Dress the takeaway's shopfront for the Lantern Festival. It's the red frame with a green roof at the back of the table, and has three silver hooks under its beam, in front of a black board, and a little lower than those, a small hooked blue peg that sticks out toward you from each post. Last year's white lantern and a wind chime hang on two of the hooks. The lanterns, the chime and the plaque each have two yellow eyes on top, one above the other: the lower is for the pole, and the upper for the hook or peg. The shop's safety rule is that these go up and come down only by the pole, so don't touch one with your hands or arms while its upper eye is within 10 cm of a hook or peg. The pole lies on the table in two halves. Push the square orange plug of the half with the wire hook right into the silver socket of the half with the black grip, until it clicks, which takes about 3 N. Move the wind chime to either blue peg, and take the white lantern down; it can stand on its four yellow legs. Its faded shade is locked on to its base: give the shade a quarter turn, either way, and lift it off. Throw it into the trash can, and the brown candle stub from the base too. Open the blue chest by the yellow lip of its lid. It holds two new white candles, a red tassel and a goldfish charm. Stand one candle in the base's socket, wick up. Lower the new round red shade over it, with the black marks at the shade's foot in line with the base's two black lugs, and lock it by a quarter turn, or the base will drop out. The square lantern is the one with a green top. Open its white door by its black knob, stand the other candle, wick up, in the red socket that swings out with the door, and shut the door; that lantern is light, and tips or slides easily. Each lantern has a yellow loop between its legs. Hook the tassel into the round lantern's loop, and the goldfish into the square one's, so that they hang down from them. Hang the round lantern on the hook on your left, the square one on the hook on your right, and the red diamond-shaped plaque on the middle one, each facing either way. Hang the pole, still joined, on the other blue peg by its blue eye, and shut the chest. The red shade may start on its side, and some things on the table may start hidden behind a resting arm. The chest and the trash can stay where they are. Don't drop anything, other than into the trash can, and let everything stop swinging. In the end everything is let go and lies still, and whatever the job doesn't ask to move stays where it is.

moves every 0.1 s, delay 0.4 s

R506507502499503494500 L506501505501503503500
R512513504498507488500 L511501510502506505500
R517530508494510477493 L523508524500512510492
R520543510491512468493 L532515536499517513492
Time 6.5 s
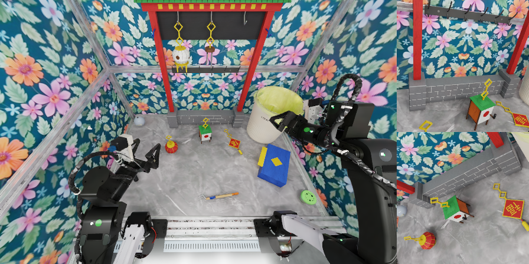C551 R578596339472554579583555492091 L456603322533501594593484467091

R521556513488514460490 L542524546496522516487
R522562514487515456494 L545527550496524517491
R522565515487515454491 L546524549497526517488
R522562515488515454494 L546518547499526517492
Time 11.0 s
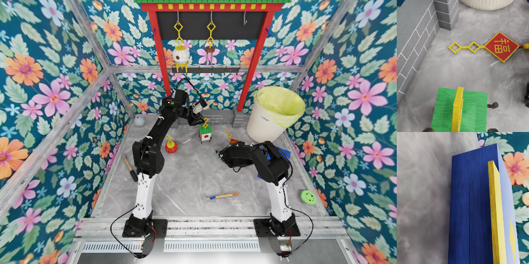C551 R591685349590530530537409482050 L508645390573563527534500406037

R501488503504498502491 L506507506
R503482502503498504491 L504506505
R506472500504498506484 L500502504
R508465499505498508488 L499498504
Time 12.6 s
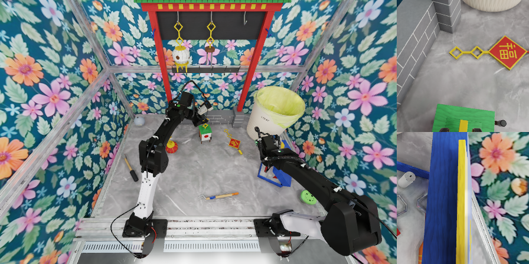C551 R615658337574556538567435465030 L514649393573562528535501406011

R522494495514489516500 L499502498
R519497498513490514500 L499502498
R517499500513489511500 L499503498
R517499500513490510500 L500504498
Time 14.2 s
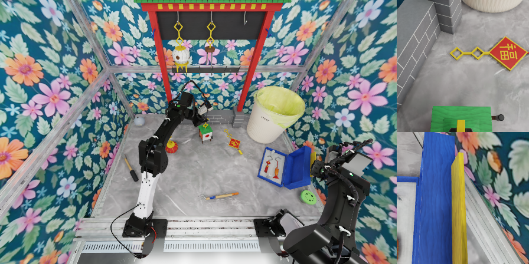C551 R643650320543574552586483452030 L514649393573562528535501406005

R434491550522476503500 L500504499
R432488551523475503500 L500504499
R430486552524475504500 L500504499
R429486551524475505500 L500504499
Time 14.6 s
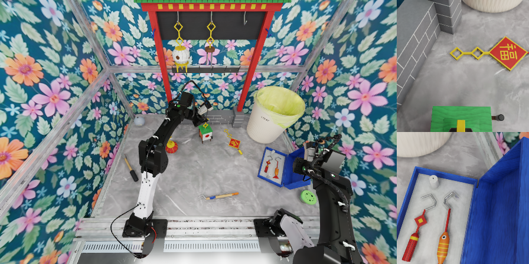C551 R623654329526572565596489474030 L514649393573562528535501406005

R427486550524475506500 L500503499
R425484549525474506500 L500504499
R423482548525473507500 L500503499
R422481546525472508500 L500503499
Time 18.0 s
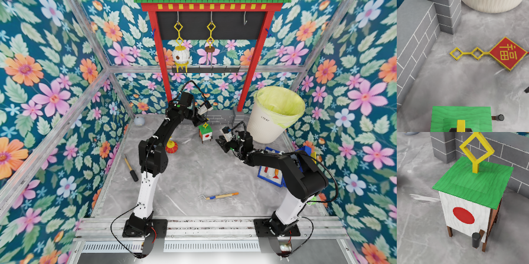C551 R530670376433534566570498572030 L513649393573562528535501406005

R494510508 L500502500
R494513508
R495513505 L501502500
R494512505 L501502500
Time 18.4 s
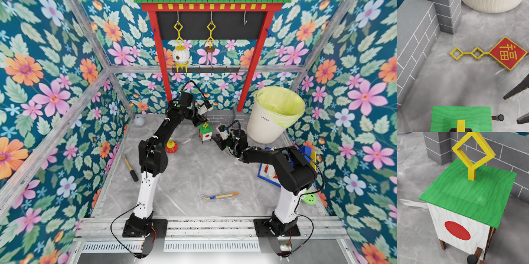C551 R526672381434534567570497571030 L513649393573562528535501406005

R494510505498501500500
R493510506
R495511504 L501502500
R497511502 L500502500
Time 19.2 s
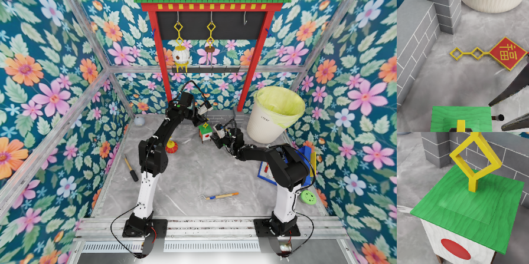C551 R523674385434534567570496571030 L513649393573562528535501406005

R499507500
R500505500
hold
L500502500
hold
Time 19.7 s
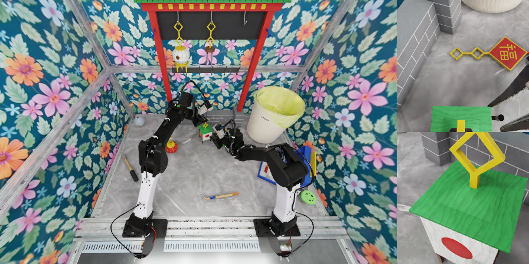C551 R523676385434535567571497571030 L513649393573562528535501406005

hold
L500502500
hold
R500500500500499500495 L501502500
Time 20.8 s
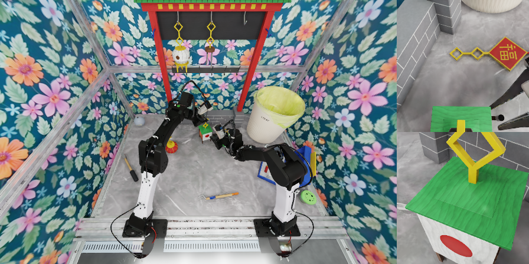C551 R523676385435535567571498570024 L513649393573562528535501406005

R500500500500500500495
R500500500500500500495
R500500500500500500495
R501500501500500500495 L500502500
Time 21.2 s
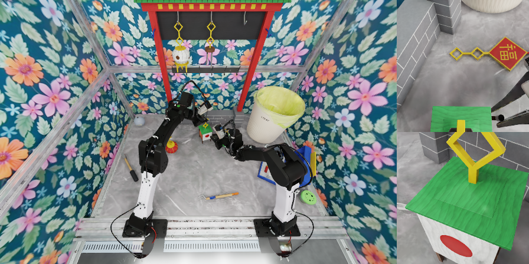C551 R523676385435535567571498570017 L513649393573562528535501406005

R501500501500500500495
R501500501500500500495
R501500501500500500495
R501500501500500500495
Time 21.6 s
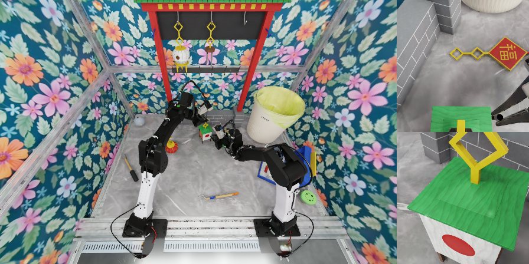C551 R522676385435535567571498571010 L513649393573562528535501406005

R500500501500500500509
hold
hold
hold
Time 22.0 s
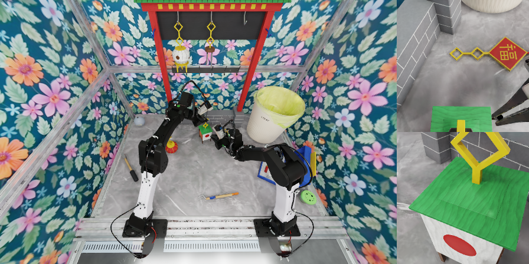C551 R522676385434535567571498571008 L513649393573562528535501406005

hold
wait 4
L501502499
L501502499
L501502499
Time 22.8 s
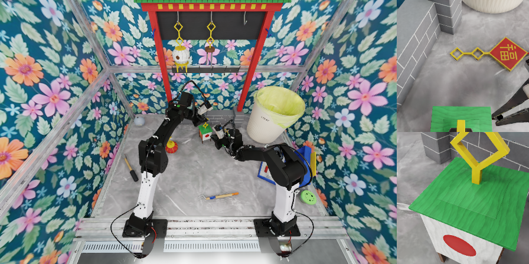C551 R522676385434535567571498571008 L513649393573562528536501407005

L501502499
L501502499
R505498500501510500500 L501502499
R510497500501519501500 L501502499
R512498493501529502500 L501502499
R513499484500536502500 L502502498
R510502476499538501500 L502502498
R507504472497537501500 L502502498
R502505471497535500500 L502502498
R497507470496533500500 L502502498
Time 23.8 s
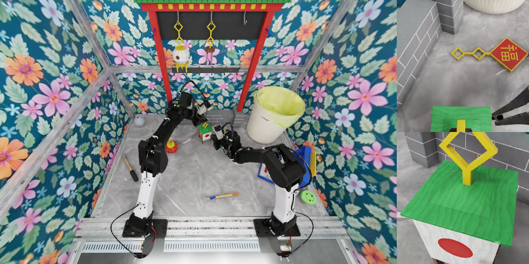C551 R522676385445534576580497559008 L513650394573562529536500407005

R492508471496531499500 L502502498
R490509475496531499500 L502502498
R491510482497532498500 L502502498
R493510486497532497500 L502502498
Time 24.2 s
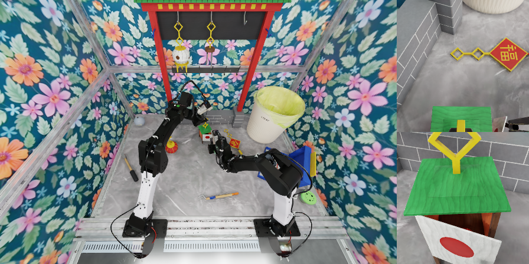C551 R521676379475533591596497528008 L513649394573562528536500407005

R495508492498532497500 L502502498
R499506495498533496500 L502502498
R497502500500527498500 L502502498
R494498503501521500500 L502502498
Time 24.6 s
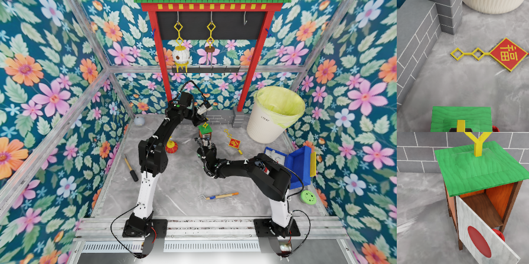C551 R511677371498534594600498502008 L513649394573562528536500407005

R504498500502514498500 L502502498
R510498496502510497500 L502502498
R511498496501505498500 L501502498
R510498496501504498500 L501502499
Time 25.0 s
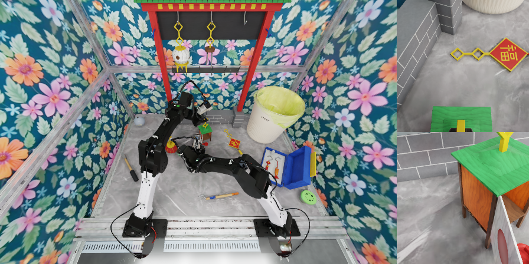C551 R501677372519536591598501479008 L513649394573562528536500407005

R510498496501504497500 L500502499
R509498496501504497500 L500502499
R508498497501503497500 L500502499
R507498498501502497500
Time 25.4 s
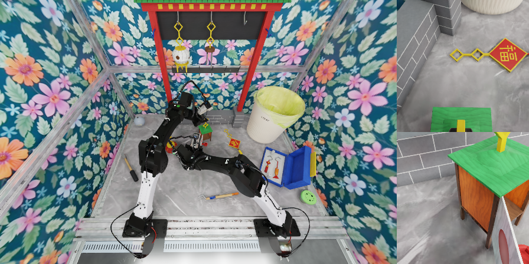C551 R501677373526536590596502472008 L514650394574561528535501406005

R505498499
R504498499
R504498500
R503498500
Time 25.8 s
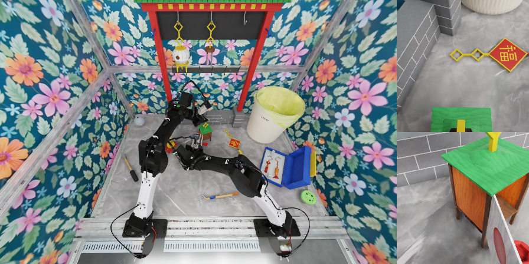C551 R502677372528535589595501470008 L514650394574561528535501406005

R502498500
hold
hold
R500499501500499500515
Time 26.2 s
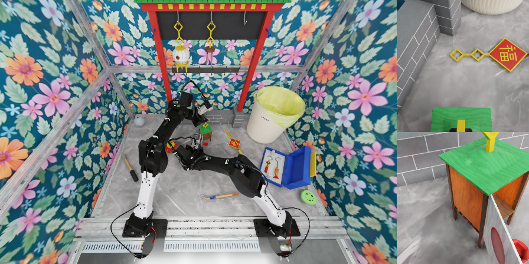C551 R502677372529535589595500469008 L514650394574561528535501406005

R499499500500499501515 L500502499
R498499500500499501510
R497497500 L500502499
R497497501
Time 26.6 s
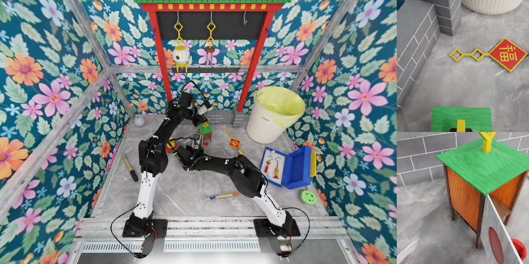C551 R503677372530533589595499469011 L514650394574561528535501406005

R498498501 L500502499
R498498501
R498498500
R498498500 L500502499
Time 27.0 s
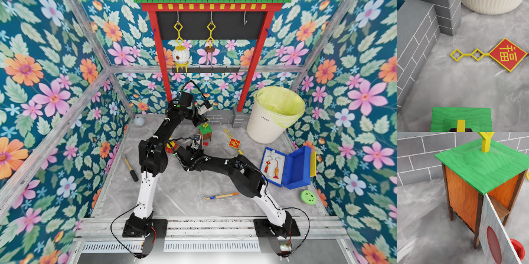C551 R503677372530533589595498469023 L514650394574561528535501406005

R498498500
R499498500 L500502499
R499498500 L500502499
R499498500
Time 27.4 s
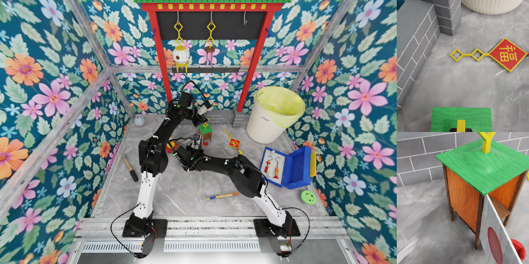C551 R503677372530533590595499469023 L514650394574561528535501406005

hold
L500502499
hold
hold
hold
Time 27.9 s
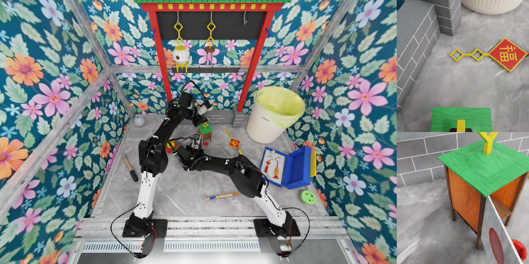C551 R503676372529533590595499469023 L514650394574561528535501406005

hold
R501499492499501500500 L500502499
R501497483499502499500
R498493474499502500500
R492486466500501501500 L500502499
R505486473501501503500 L500502499
R522488485501502504500
R549495493499504503500
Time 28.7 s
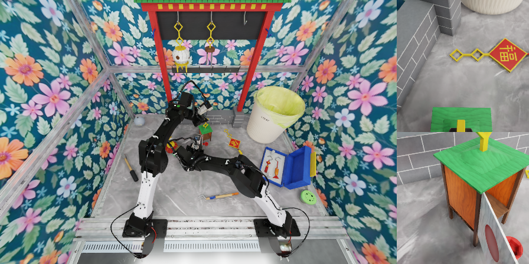C551 R503677370530535589595499468023 L514650394574561528535501406005

R563501499497505504500 L499502499
R571507499496505504500
R570508498495503504500
R567509497495502504500 L500502499
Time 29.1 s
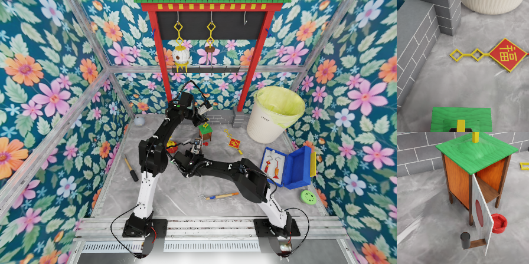C551 R505673361528537589595501470023 L514650394574561528535501406005

R564509496495501503500
R564510497494501503500 L499502499
R565510497494500502500
R565511497493499502505
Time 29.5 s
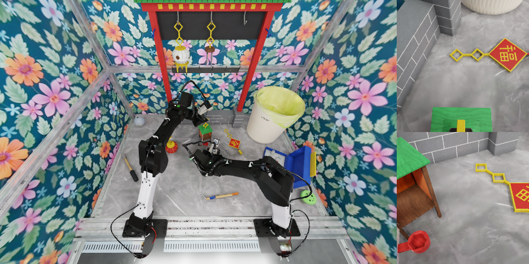C551 R530674360533542585593501463023 L514650394574561528535501406005

R565511496493499502505
R563511496493498502500
R562511496493497502500 L500502499
R562511496493497502500
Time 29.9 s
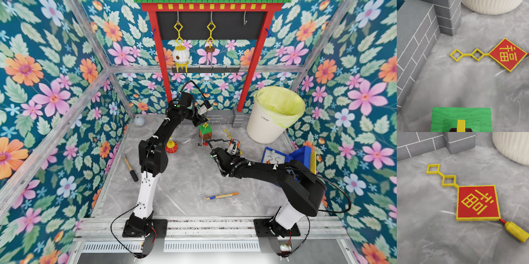C551 R554675358536548580591501459024 L514650394574561528535501406005

R562511497493496502500 L499502499
R561511497493496501500
R561512497493495501500 L499502499
R560511496493496502500
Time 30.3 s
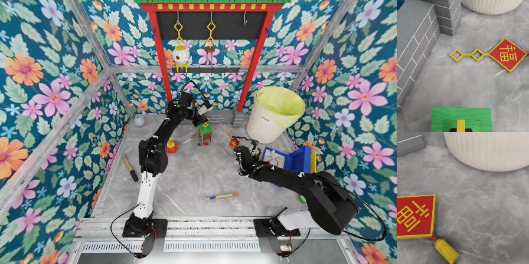C551 R579677355538554575589501454027 L514650394574561528535501406005

R559510496494497502500
R545508497496499502500 L500502499
R532508498497500501500
R513507501
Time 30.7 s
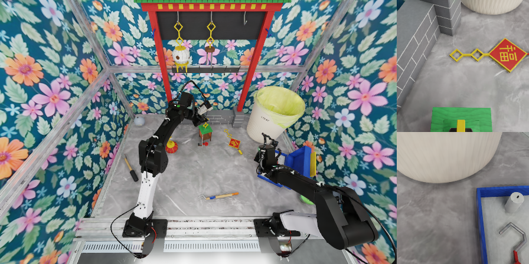C551 R604679353541559569586500449027 L514650394574561528535501406005

R503506503499497500500
R500506504
R499506504 L499502499
R500506504 L499502499
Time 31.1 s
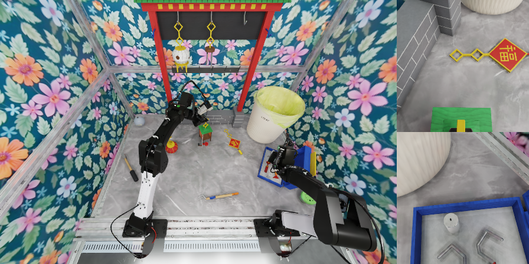C551 R621679350544563565583499444027 L514650394574561528535501406005

R500507503
R500506502
R500504501
R501502500 L499502499
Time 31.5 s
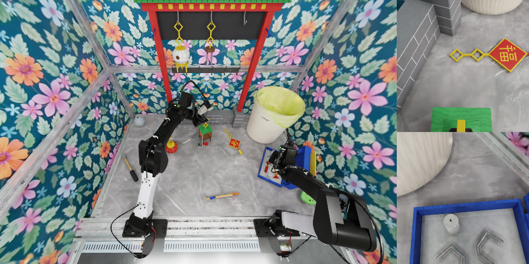C551 R621679351543563565584499446027 L514650394574561528535501406005

hold
R500502499
R500502499
R499502499
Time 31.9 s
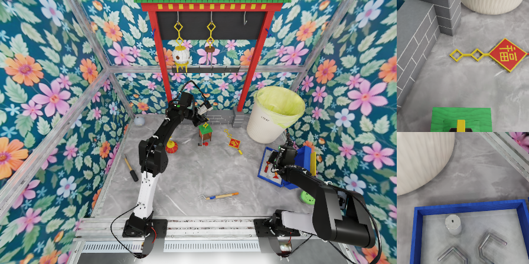C551 R621681352542563566585499447027 L514650394574561528535501406005

R499502499 L499502499
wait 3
L500502499
hold
R499503511501500500500 L499502499
R497507522503500500500
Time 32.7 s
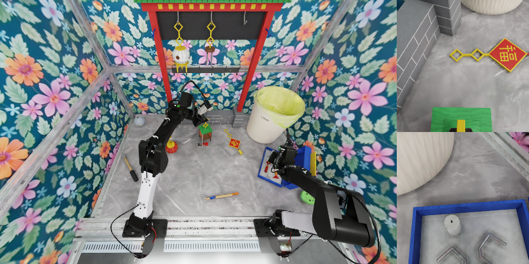C551 R622681351542563565585499447027 L514650394574561528535501406005

R498504522503500500500
R498500525504500500500
R499494526506500499500
R499498526505501499500
R499498518503501499500 L499502499
R501493513504501499500 L499502499
